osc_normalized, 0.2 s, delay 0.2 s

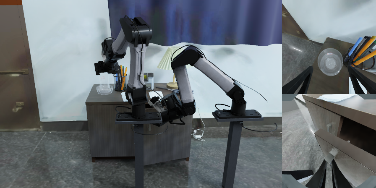R 159 159 94, 55 68 -49, 78 -63 -2, 14. L 367 410 307, 75 30 -59, 34 -94 -4, 89. Camera -1026 257 691, 94 -4 -35, -4 -100 -1

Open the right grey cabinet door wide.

[-0.014, -0.006, 0.000, 0.002, 0.001, 0.024, 0.85, -0.016, -0.008, 0.018, -0.007, 0.005, -0.001, -0.95]
